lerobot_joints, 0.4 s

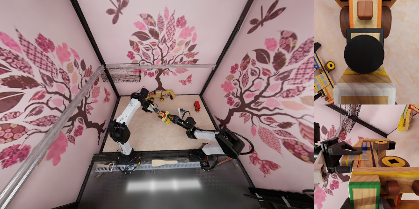R joints 35 77 21 58 -20 63, 278 -43 205, 58 82 1, 38 -25 -89, 31. L joints -20 99 99 -67 21 104, 351 102 222, 21 -47 -86, -71 53 -46, 31. Camera -140 80 871, 64 -3 -77, -4 -100 0
{"right_j1.pos": 34.7, "right_j2.pos": 77.4, "right_j3.pos": 20.6, "right_j4.pos": 57.5, "right_j5.pos": -20.0, "right_j6.pos": 63.2, "right_grip.pos": 33, "left_j1.pos": -20.4, "left_j2.pos": 99.2, "left_j3.pos": 99.4, "left_j4.pos": -66.6, "left_j5.pos": 21.4, "left_j6.pos": 104.4, "left_grip.pos": 34}

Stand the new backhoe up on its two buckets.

{"right_j1.pos": 34.9, "right_j2.pos": 77.7, "right_j3.pos": 20.4, "right_j4.pos": 58.2, "right_j5.pos": -19.8, "right_j6.pos": 63.2, "right_grip.pos": 45, "left_j1.pos": -20.2, "left_j2.pos": 99.2, "left_j3.pos": 98.9, "left_j4.pos": -66.9, "left_j5.pos": 21.7, "left_j6.pos": 104.0, "left_grip.pos": 0}
